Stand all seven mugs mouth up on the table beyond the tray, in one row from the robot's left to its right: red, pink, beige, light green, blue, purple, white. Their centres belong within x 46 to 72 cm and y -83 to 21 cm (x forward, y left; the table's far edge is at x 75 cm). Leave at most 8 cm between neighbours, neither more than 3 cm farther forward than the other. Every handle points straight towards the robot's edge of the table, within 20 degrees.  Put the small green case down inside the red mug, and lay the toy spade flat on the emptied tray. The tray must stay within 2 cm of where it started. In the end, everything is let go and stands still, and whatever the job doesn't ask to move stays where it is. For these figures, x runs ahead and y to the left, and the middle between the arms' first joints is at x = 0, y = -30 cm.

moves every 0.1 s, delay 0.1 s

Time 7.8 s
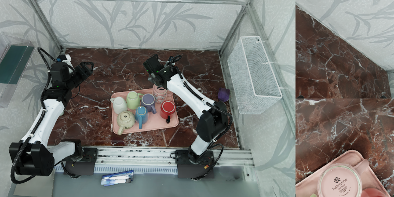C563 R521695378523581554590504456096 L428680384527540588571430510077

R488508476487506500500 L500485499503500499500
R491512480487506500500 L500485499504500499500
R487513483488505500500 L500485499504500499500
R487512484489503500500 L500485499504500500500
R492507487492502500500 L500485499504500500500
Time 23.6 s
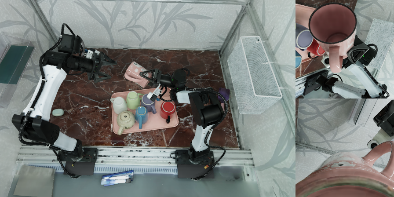C563 R492688376401492510504407465086 L463662367583552521545416531077

R500466497515499505490 L505508498496503498500
R500466497515499505490 L505508498496503499500
R500466497514499505490 L505509498496503499500
R500466497514499505490 L505509498496503499500
R500466497514499505490 L505508498496503499500
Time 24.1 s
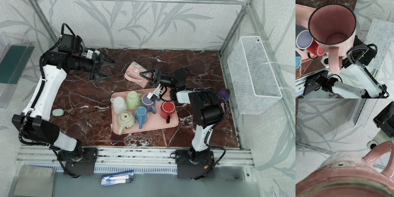C563 R492688376401492510504407464086 L463662367583552521545416530077

R500466497514499505490 L505508498496503499500
R500466497514499505490 L505509498496503499500
R500466497514499506490 L505508498496503499500
R500466497514499506490 L505508498496503499500
R500469497513499505490 L505509498496503499500
R500473497510499504490 L505508498496503499500
R500475497509499504490 L505509498496503499500
R500475497509499504490 L505508498496503499500
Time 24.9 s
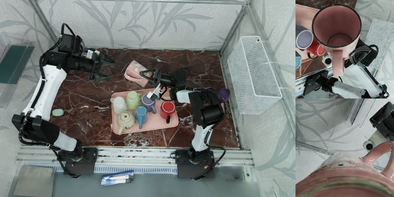C563 R492686376401490509505409460086 L463662367583552521545416530077

R500475497509499504490 L505508498496503499500
R500475497509499504490 L505509498496503499500
R500475497509499504490 L505508498496503499500
R500475498509500504490 L505508498496503499500
R501477498508500504490 L505509498496503499500
R501483497506500503490 L505509498496503499500
R501486497504500502490 L505509498496503499500
R501487497503500502490 L505508498496503499500
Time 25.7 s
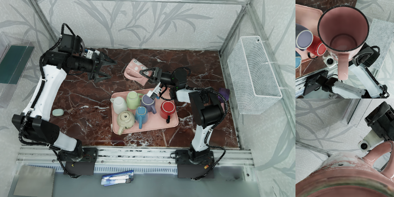C563 R491683377401488508507411455086 L463662367583552521545416530077

R501488498503500502490 L505508498496503499500
R501488498503500502490 L504508498496502499500
R501488498503500502490 L503506497496502498500
R501488498503500502490 L503506497497502498500
R501488498503500502490 L503506497497502499500
